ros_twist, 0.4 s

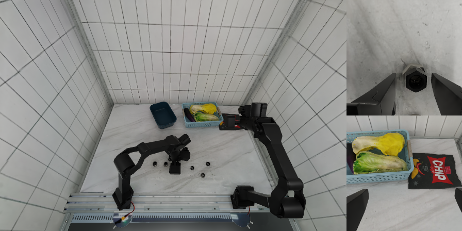R 350 -304 292, 77 0 -64, 1 -100 1, 86. L 206 26 31, -3 -14 -99, -100 5 2, 35. Camera -143 68 880, 66 -2 -75, 0 -100 2

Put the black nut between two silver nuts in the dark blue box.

right_twist: {linear: {x: 0.000, y: 0.000, z: 0.000}, angular: {x: 0.00, y: 0.00, z: 0.00}}
right_gripper: {position: 0.086}
left_twist: {linear: {x: 0.032, y: 0.043, z: 0.057}, angular: {x: -0.21, y: -0.01, z: 0.31}}
left_gripper: {position: 0.038}
